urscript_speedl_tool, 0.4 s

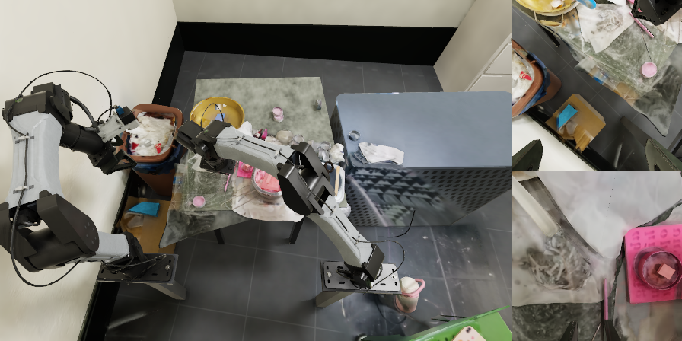R -103 763 478, 5 94 34, 98 2 -20, 21. L -341 607 421, 40 87 28, 59 -1 -80, 84. Camera 821, 0 86 52, 100 0 0

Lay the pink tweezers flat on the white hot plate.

speedl(in_tool([0.000, -0.001, -0.002, -0.01, 0.01, 0.00]), a=5) # right
rq_move(194) # right
speedl(in_tool([0.000, 0.000, 0.000, 0.00, 0.00, 0.00]), a=5) # left
rq_move(22) # left
